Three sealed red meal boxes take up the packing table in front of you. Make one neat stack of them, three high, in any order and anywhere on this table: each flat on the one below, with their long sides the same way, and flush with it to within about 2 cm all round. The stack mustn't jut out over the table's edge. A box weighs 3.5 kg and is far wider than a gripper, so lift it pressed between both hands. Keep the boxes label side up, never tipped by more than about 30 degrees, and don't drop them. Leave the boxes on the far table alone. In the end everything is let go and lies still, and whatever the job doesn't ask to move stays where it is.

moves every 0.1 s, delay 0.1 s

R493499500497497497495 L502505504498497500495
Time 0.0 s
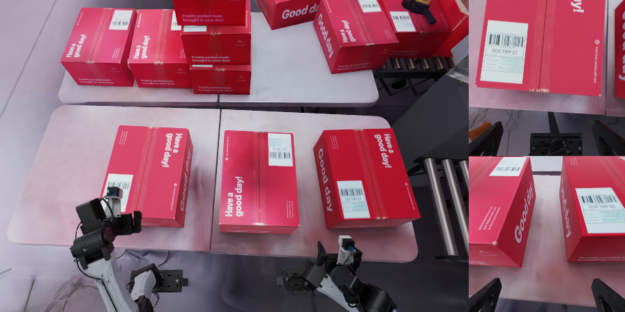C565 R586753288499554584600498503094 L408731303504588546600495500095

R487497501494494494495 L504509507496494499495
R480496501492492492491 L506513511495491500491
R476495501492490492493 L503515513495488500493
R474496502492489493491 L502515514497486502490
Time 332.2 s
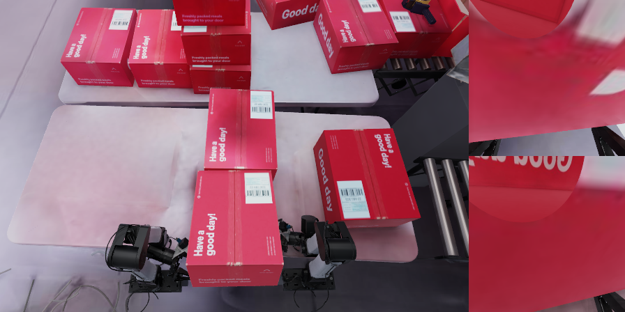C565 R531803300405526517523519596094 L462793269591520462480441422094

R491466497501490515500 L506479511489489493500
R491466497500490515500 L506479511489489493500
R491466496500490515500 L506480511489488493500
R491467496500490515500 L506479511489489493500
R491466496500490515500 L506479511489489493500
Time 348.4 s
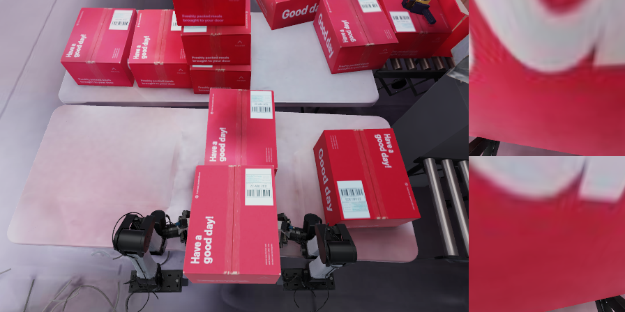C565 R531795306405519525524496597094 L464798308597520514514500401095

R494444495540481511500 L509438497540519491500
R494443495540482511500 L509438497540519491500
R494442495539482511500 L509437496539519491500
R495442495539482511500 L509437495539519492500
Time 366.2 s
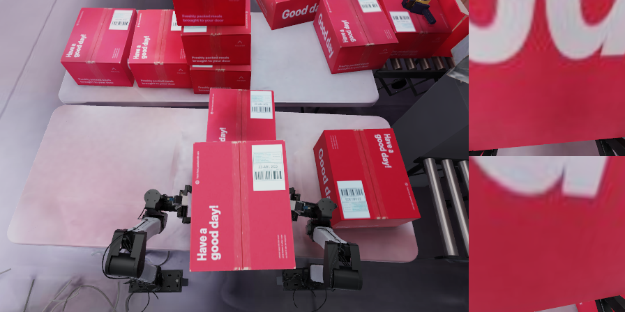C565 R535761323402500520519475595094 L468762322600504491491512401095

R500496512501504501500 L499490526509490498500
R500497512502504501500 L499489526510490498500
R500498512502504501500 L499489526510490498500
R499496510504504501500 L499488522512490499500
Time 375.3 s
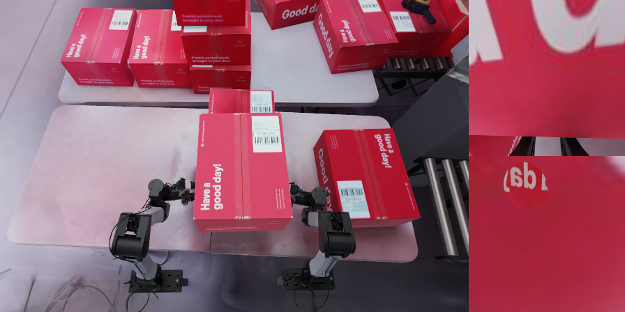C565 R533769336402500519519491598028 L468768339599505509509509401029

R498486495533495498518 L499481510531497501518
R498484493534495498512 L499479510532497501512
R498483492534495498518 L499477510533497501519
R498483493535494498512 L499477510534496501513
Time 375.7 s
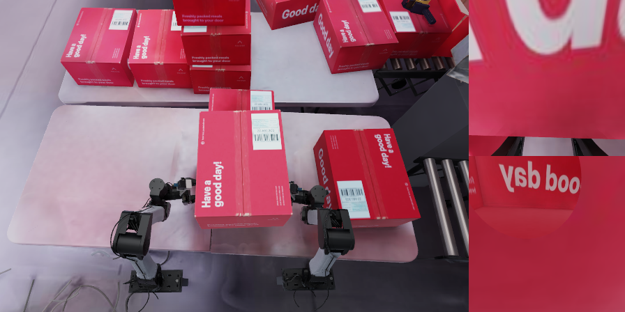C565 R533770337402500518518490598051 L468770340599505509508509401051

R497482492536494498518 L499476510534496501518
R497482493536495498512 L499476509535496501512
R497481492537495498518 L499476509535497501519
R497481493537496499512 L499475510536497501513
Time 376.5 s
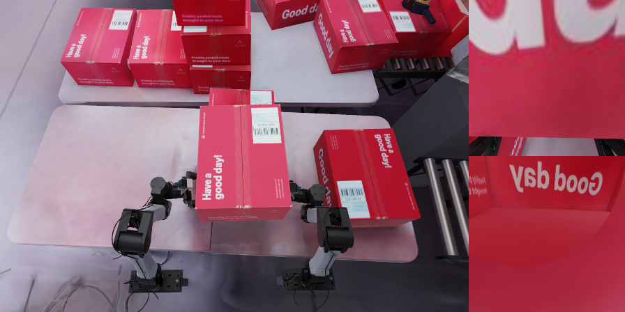C565 R532771338401500516516490598094 L469770341600505508508510401093

R497480492539496499500 L498473508537496501500
R497480492539496499500 L498473508537496501500
R497480492539496499500 L498473508537496501500
R497479492539496499500 L498473508537496501500
R497479492539496499500 L498473508537496501500
R497480492538496499500 L498473507536497501500
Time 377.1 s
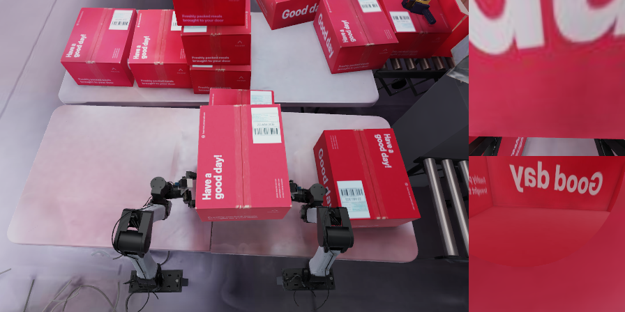C565 R532771339401500516516490598094 L469771342599505509508510401093

R498480491538496499500 L498474505535498501500
R498480491538496499500 L499474503533498501500
R498481491538496499500 L499474501532499501500
R499481491538497499500 L499474501532499500500
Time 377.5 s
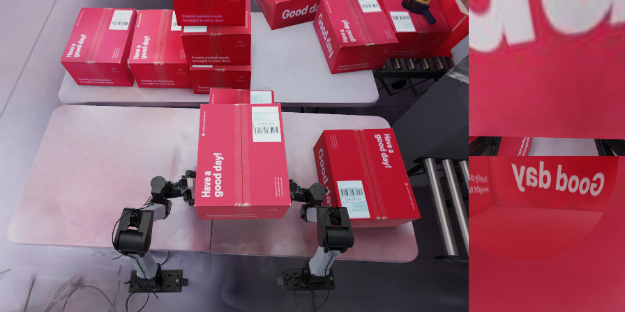C565 R532770339401500516516489598094 L469770343599506511510514401094

R499481491538497499500 L499474500531500500500
R499481491538497499500 L499474500531500500500
R499481490538496499500 L499473500531500500500
R499481490539496499500 L499473500531499500500
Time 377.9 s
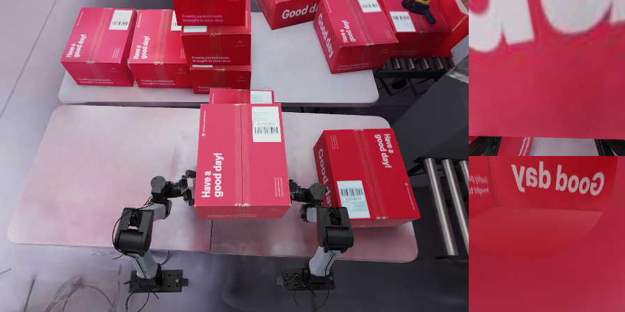C565 R532771339401500516516490598094 L469771343599506511510515402094

R499481490538496499500 L499473500531499500500
R499482492534497499500 L499474502526499500500
R499483493530497499500 L499475503521498499500
R499484495526498499500 L499476505516498498500
R499485496521498499500 L499478507512497498500
R499486497517499499500 L499479508510496497500
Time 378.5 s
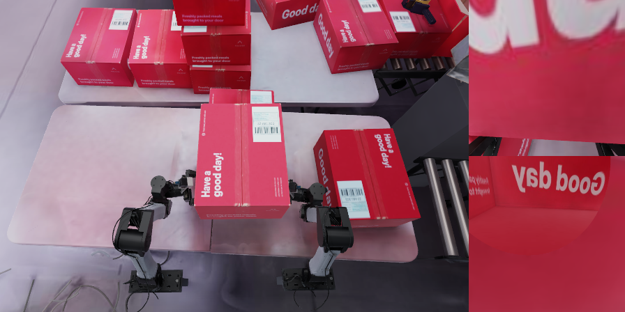C565 R532771339401500516516490598094 L469770344599505511511511401094

R500488498514499499500 L499482508508496497500
R500489499510500499500 L499484509505496497500
R500492499506500500500 L499486510501495496500
R500495499502501500500 L498489510499495496500
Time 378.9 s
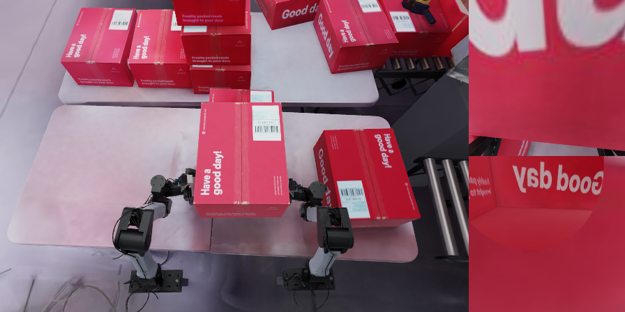C565 R532770340401501516516492598094 L469770345599505512511507401094

R500498499498502500500 L498493511496494496500
R500502499495502501500 L498496511493494496500
R500505500491503501500 L498499512489494495500
R500508501487504501500 L497502513487493495500
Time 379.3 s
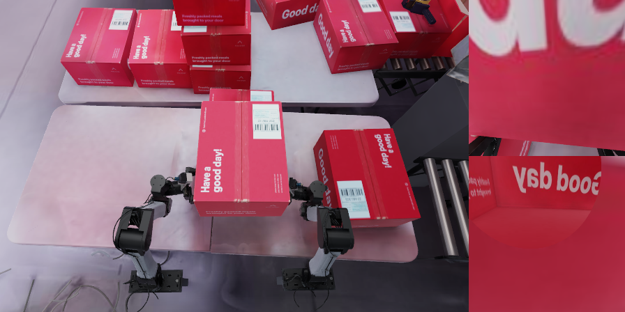C565 R532769341401500516516494598094 L469768346599503512511505401094

R500512502484505501500 L497506513484493495500
R500514502482505501496 L497508514483492496500
R501515504481505501500 L497510515481492496500
R501516505481506501487 L497510518482492496486
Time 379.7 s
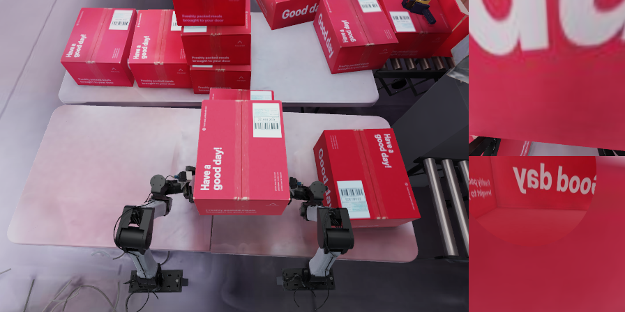C565 R532768341401500516516495599092 L469767347599502511511503401094

R501516507482506501489 L497511519483492496486
R502516509484506501484 L497511520484491497481
R503516509484506501489 L496511520485491497488
R503517509485506501484 L496512521486491498483
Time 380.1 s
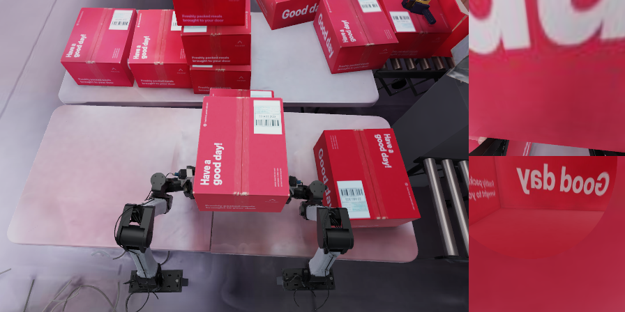C565 R531767342401500517517497598074 L469767348600502509509502400075

R504518510486506500489 L496513521486491498489
R504518510487506500484 L496514521486491498483
R503519510488505500489 L496515521486491498488
R503519510489505500484 L496515521487491498483
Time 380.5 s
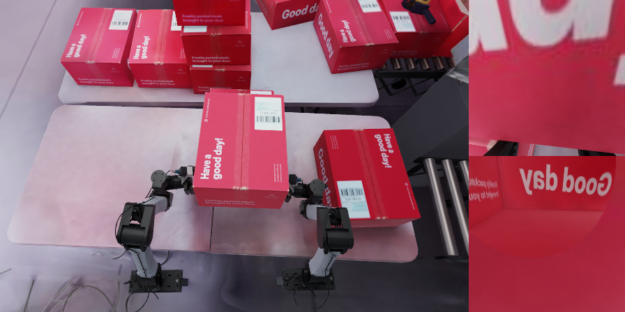C565 R531766344402500518518499598054 L470766351600502509509502400055

R503518510489505500489 L496515521487491498489
R503518509490505500483 L496514520487491498484
R503517509490504500489 L496513520487492498489
R503517510490504500484 L496513520487492498483
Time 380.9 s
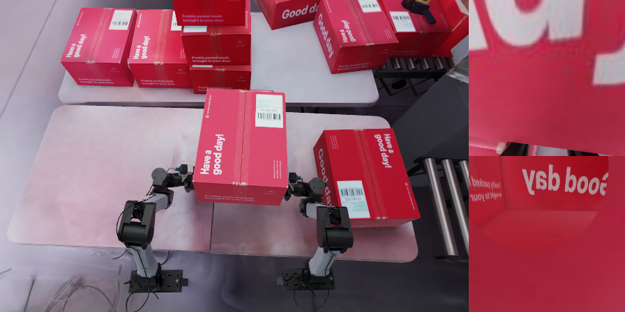C565 R531766346402500519519499598034 L470766353600502508508502400035

R503517510491504500489 L496513521488492498488
R504517509491504500484 L496513520488491498483
R504517509491503500489 L497513520488491498489
R503516509492503500484 L497512520489491498483
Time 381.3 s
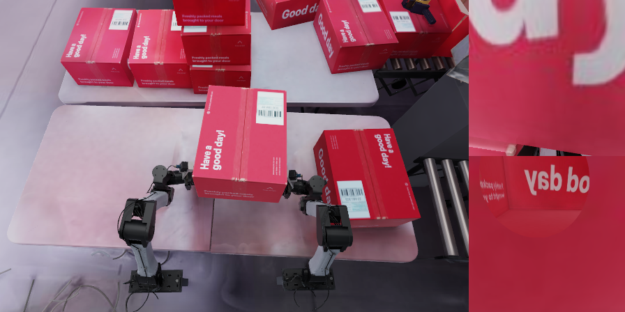C565 R532766348402500519519500598014 L470766355600502507507501400015

R503516509492503500489 L497511521489491498489
R503515506493502500500 L497511519489491498500
R503515503494502500500 L497511517490491498500
R503515501494502500500 L497511515490491498500
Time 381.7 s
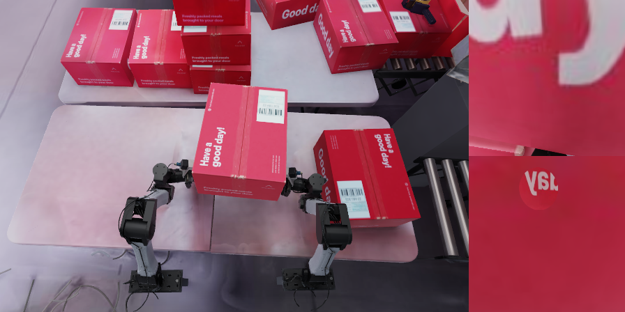C565 R532766350402500520520502598000 L470767357600502507507499400000

R503515501494502500500 L497511514491491498500
R503515500494502500500 L497510514491491498500
R503515500494502500500 L497510514491491498500
R503515500494502500500 L497510514491491498500
R503515500494502500500 L497510514491491498500
R503517502494502500500 L497512511491492498500
R503519503494502500500 L497515509491492498500
R503521504494502500500 L497516507492493498500
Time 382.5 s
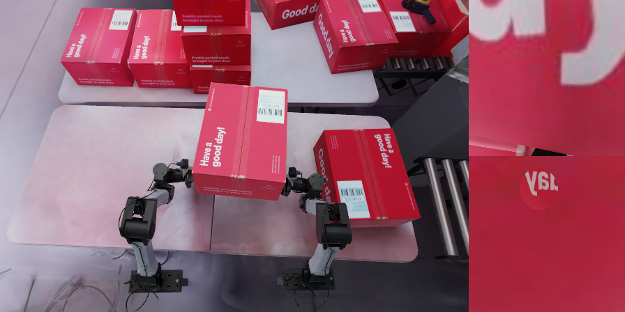C565 R532767351402499520520502598000 L470767358600502507507498400000

R503521505494502500500 L498517504492494498500
R502521506494503500500 L498517501493494498500
R502521507493504500500 L498517499493495499500
R503521508493504500500 L498518497493495499500
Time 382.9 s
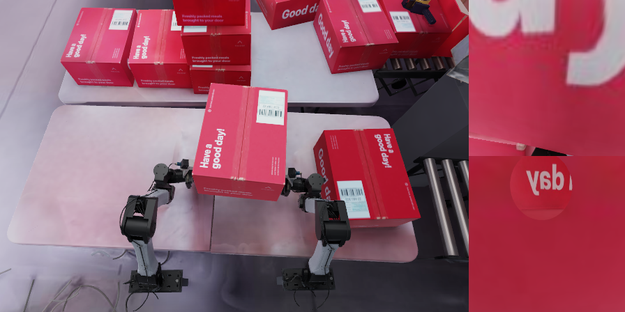C565 R532768351402499518518501598000 L470769358600502507507497400000

R503523508493505500500 L498519495493496499500
R503525508492505500500 L498521493494496499500
R503525508492506500500 L498522491494496499500
R503525509492506500500 L498521490495497499500
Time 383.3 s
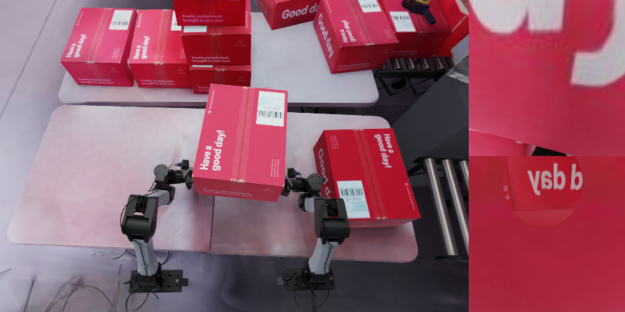C565 R531771351401500516516501599000 L470771358600502508508495400000

R503523509493506500500 L498520488496498499500
R503526508492507500500 L498522485495499499500
R503528507490507500500 L499525483494500499500
R504531505489508501500 L498528483492500499500
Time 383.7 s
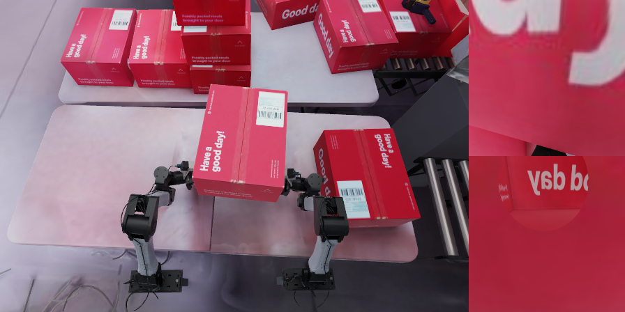C565 R531771351401499516516497599000 L470772358599501511511498401000

R505534503487509501500 L498531482491500500500
R505537500486509500500 L497534481489501500500
R506540497484508500500 L497537480487501500500
R505540496483508500500 L497538481487501500500
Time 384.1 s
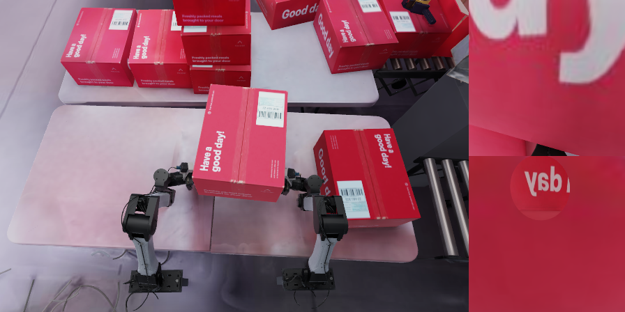C565 R532771353402498520520494598000 L470771358599499513513502401000

R506542493482507500500 L497540480485501500500
R506545491481507499500 L496543480483501500500
R506546490481506499500 L496544481482501501500
R506548488480505499500 L496547481481501501500
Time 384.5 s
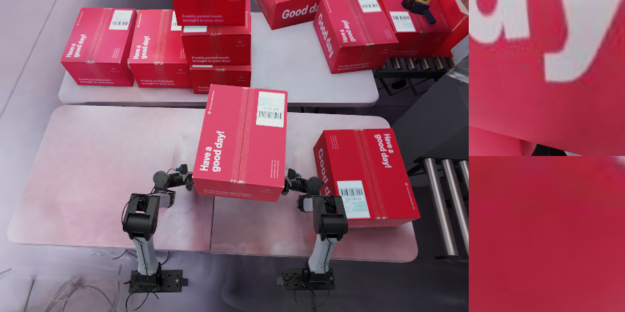C565 R532771353403496524524493597000 L469771357599498513514505401000

R506549487480505499500 L495549481480501501500
R506548487480505499500 L495550481479501501500
R506548488480504499500 L495550482479501501500
R505547489480503499500 L496550484478501501500
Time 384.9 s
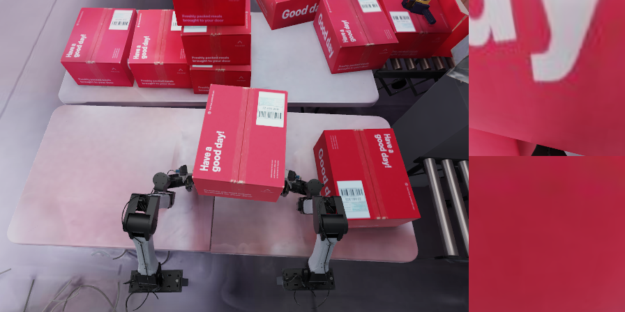C565 R532772353404496527527493596000 L469771356599498513513508401000

R505547489479502499500 L496550484477500501500
R505547489479502499500 L496550485477500501500
R505546489479502499500 L495550485476500501500
R505546489479502499500 L495550485476500501500
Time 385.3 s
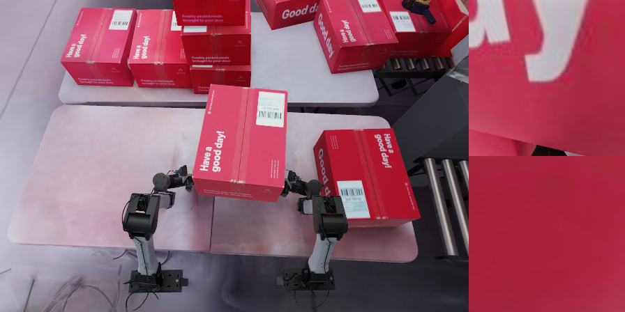C565 R532772353404496528528492596000 L469771355599497512513509401000

R505546489479502499500 L495550485476500501500
R505546489479502499500 L496550485476500501500
R505546489479502499500 L496550485476500501500
R505545489479502499500 L495550485476500501500
R505540490481502499500 L495550485476500501500
R503528493486501499500 L495550485476500501500
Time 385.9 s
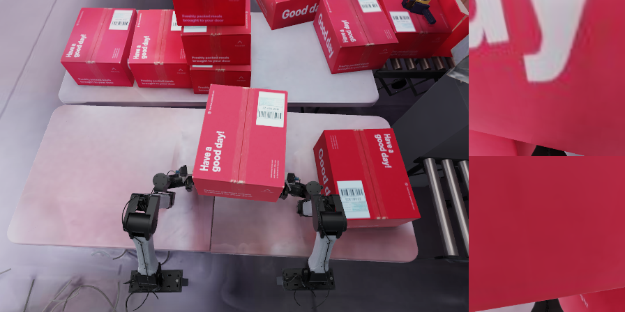C565 R532777351404498528528500596000 L469771355599497512513509401000

R503520495489501499500 L496550485476500501500
R503520495490501499500 L496550485476500501500
R503519495490501499500 L497546486477501501500
R503519495490501499500 L497541488479500501500
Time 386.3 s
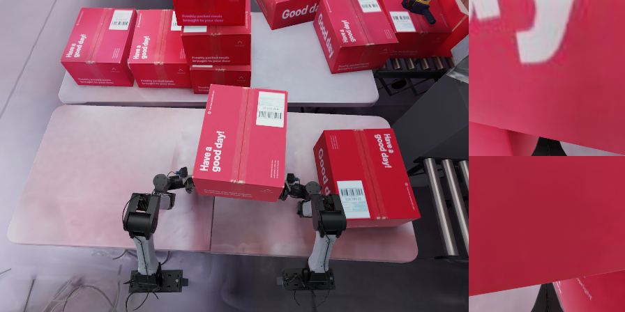C565 R532778351404498528528502596000 L469773354599498512512506401000

R503519495490501499500 L497540488480500500500
R503519495490501499500 L497540489480500500500
R503518494490501499500 L497540489480500501500
R503518494490501499500 L497538489480500501500
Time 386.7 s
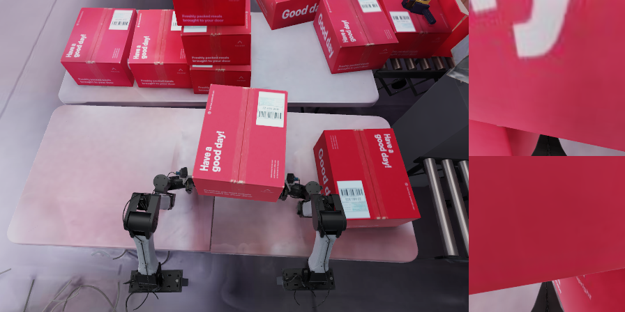C565 R532779352404498529529502596000 L469774354599498512512506401000

R503518494491501499500 L497537489480500501500
R503517494491500499500 L497537489480500501500
R503517494491500499500 L497537489480500501500
R503517494491500499500 L497537489480500501500
R503517494491500499500 L497536489480500501500
R512517492491504499500 L487536488480497500500
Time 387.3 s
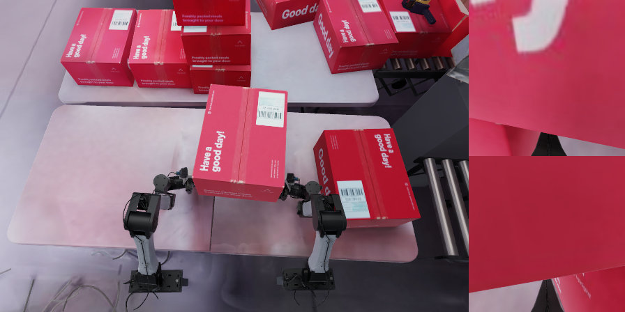C565 R532779352404499529529503596000 L469774354599498511511505401000

R521516491492507500500 L478536486480495500500
R523513486491509499500 L470536484480493500500
R519508483493510497500 L466532484482493500500
R509500475494509495500 L472529476482492501500
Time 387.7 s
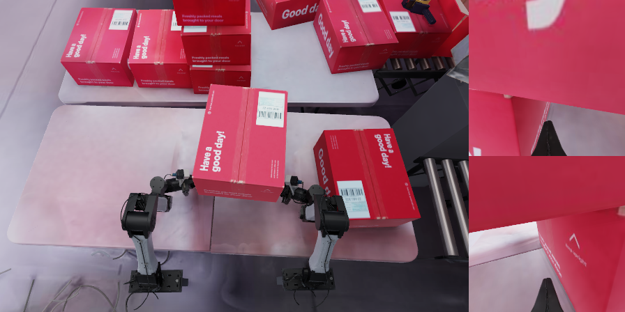C565 R538783349406501535535510593000 L464777353599499516516502401000

R504495472496508493500 L478526468483490502500
R504497468496508492500 L490526458483489504500
R505504466494508491500 L499528454483487506500
R507513464492509490500 L506532453482485508500
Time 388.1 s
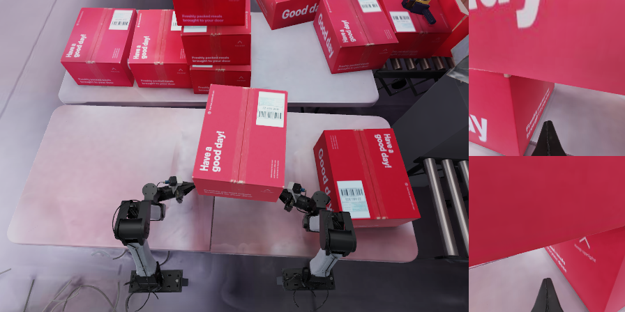C565 R539777341410506544544506590000 L458777345597502525525500403000

R508518464492509490500 L510534452482484509500
R507521473491506492500 L508536464482488507500
R501521474492504491500 L507532470483486507500
R497519473493503490500 L508529473483484506500
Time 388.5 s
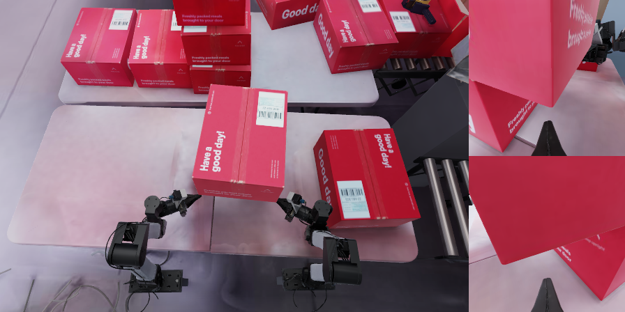C565 R540776332415513551551501586000 L462775333593508535535503406000

R490514468496502489500 L511521472484482505500
R483510468497501488500 L512514476485482505500
R479507472496502488500 L505511488484480504500
R479505477495505489500 L500512494481478503500
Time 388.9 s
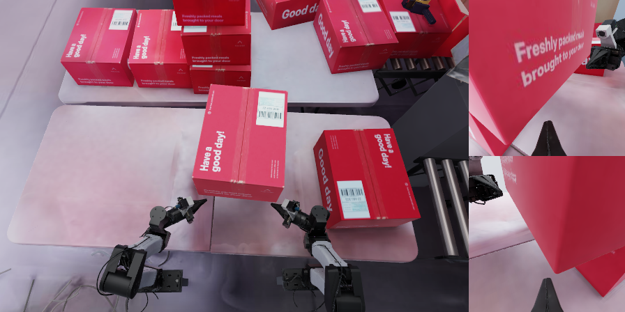C565 R535773325417519553552492585000 L469766326589506545544509411000

R484502483493509492500 L494516498480477503500
R488500490491513495500 L490517501480477503500
R494494496490517499500 L485518504481478503500
R497487500491519503500 L482520505482480503500
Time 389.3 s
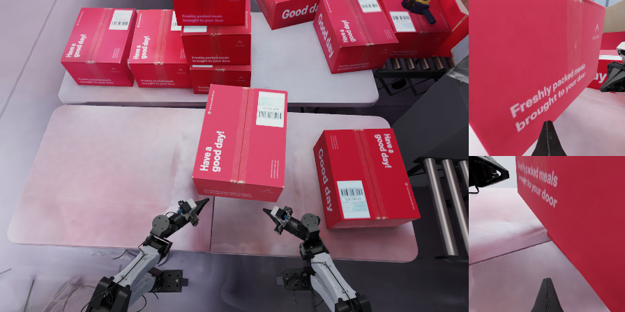C565 R527768319420522556554486583000 L472752322581501558558510419000

R503484503493520506500 L483534506481485504500
R508487505494519506500 L487546506480489506500
R510492506494517506500 L491553506480493506500
R509495506495513504500 L494551503482495506500
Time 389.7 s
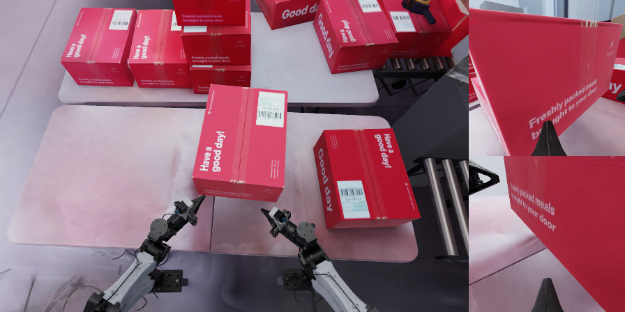C565 R525761318428517567566490574000 L469747323574500568567507426000

R509497505496511504500 L496546502484497505500
R510497504498510503500 L496544501485498505500
R510498503499510503500 L497543500486498504500
R510499503500509502500 L497543500486498504500
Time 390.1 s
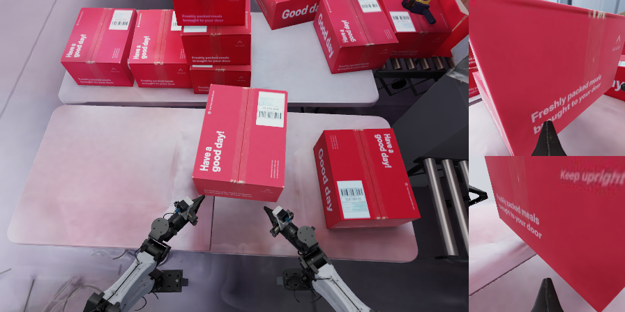C565 R528757319435514574574493567000 L468748323573503569569506427000

R510502503500509502500 L497543500486498504500
R509505503499508501500 L496543500486498504500
R506508501498505501500 L496542500486498504500
R504509500498503500500 L497542500486498505500
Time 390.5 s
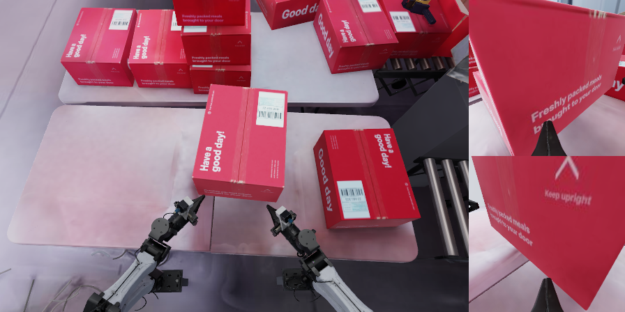C565 R530754320440509580579493560000 L468748323572503569569506428000

R503510499497502500500 L497543500486499505500
R501510499 L497542500486499505500
R501510498 L497542500486499504500
R501511498 L497542500486499504500
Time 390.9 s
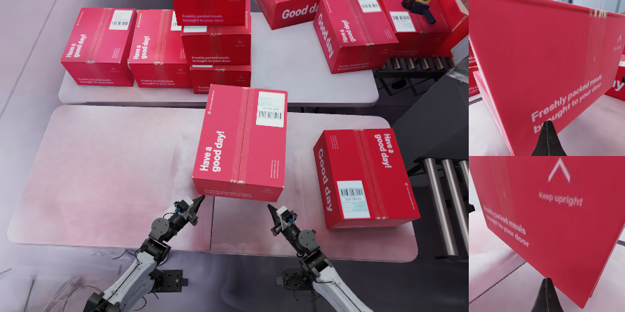C565 R531754320442509581581494558000 L468748323572503569569506428000

R500511498 L497542500486499504500
R500511498 L497542500486499504500
R500511498 L497542500486499504500
R500511498 L497542500487499504500
R500511498 L497539499488499504500
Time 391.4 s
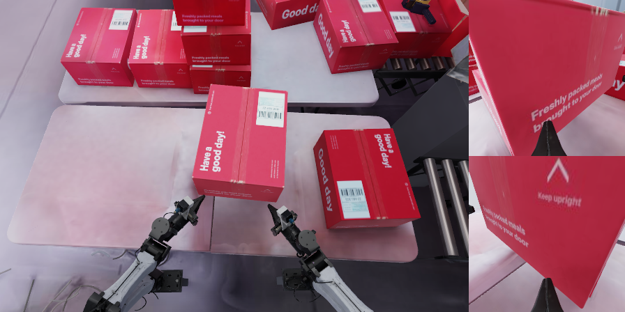C565 R531753320442509581581494558000 L468750324572505569569504428000

R500511498 L497532498490499504500
R500510498 L497524498492499503500
R500507498 L497522498493499503500
R500504499 L497520498494499502500
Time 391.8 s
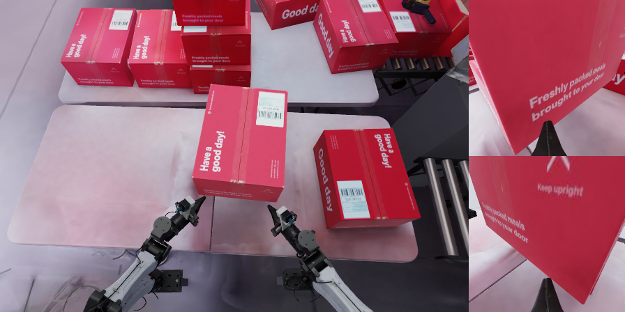C565 R531755320442510581581495558000 L468754324572510569569502428000

R500502499 L498519498495499502500
R500503499 L498518498495499502500
R500502499 L497518498495499502500
R500503500 L496518499495499502500
R499503500 L497518499495499502500
R499503500 L498518498495499502500
R499502500 L498518498495499502500
R500502500 L497518498495499502500
R500502500 L497518499495499502500
R500502500 L497518499495499502500
R500501506500502499500 L499518500495497502500
R500499512500505499500 L500518502495494502500
R500498517500507499500 L501518504495491502500
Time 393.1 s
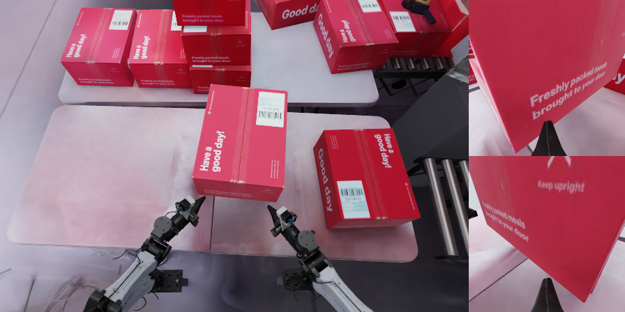C565 R531756320443512581581495558000 L469754324571510569570502428000

R500491519501509500500 L500517505496490502500
R502482518504509502500 L497514506496490501500
R504476517506509504500 L495510506498491501500
R507475514507509504500 L494508505498494500500
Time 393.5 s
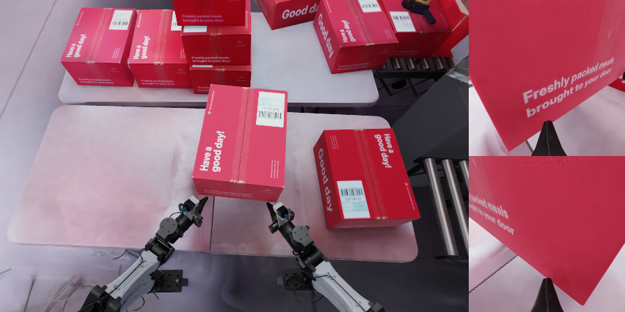C565 R531760325449517584585494552000 L470757324567513573574501432000

R508478513506508504500 L495507504499496500500
R509478512506508503500 L496506503499497500500
R511478514506509503500 L498506502
R513477515506510503500 L498506502
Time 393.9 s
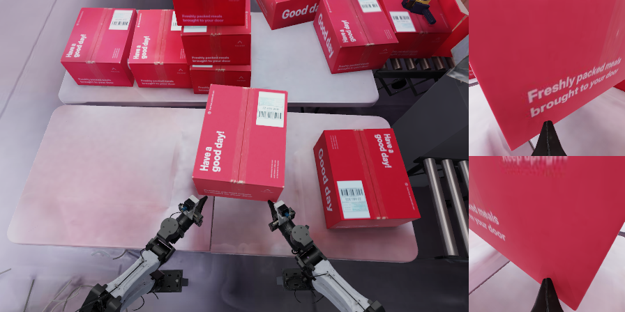C565 R532760326452516586587494549000 L470757325565514575576501435000

R515477517507512503500 L498506503
R517476519507513503500 L498506503
R520475521507514503500 L498505503
R521475523507514503500 L500504504
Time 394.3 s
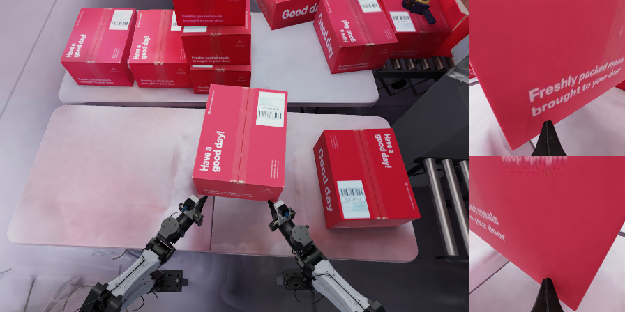C565 R532760326452516586587494549000 L470757325564514575576501435000

R523475525507514503500 L502503506
R524475527507514503500 L504502508
R525475528507514503500 L504501509
R526474529507515503500 L504501508
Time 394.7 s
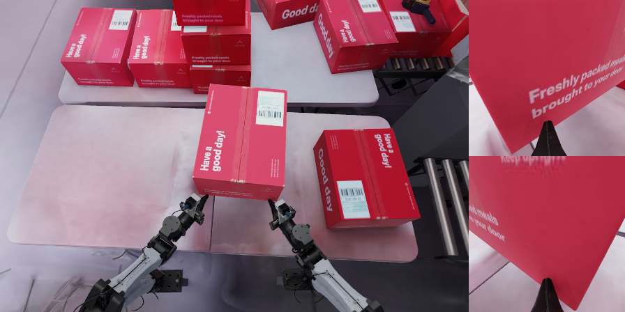C565 R533760327452516586587495550000 L471758327564515575576501435000

R527474529508515502500 L504501508
R526475529508515502500 L503501508
R525475528508514502500 L501500509501497499500
R524475528507514502500 L500500509501497499500
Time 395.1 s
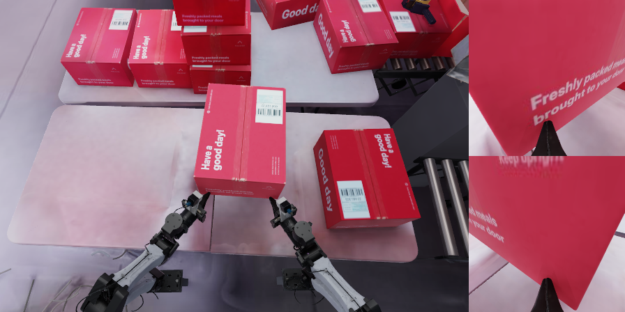C565 R534760329451515586586495550000 L473758329564515576576501435000

R524475528507513501500 L499500510501496499500
R524475528507513501500 L498500511500496500500
R523476527507512501500 L498500513500495500500
R521476526507511501500 L495500514500494500500
